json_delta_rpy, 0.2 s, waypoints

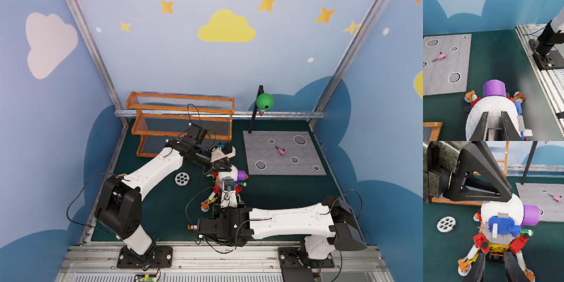R 173 4 209, 91 0 -41, 1 -100 3, 22. L 267 -7 233, -7 -87 -49, -100 8 0, 16. Camera -138 74 882, 64 -2 -77, 0 -100 2

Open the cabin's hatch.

{"right": {"position": {"x": 8.4, "y": 8.9, "z": -11.5}, "rotation": {"roll": 0.4, "pitch": -3.0, "yaw": -5.2}, "grip": 0.19}, "left": {"position": {"x": 0.1, "y": -0.3, "z": 0.0}, "rotation": {"roll": -0.1, "pitch": -0.1, "yaw": 0.0}, "grip": 0.13}}
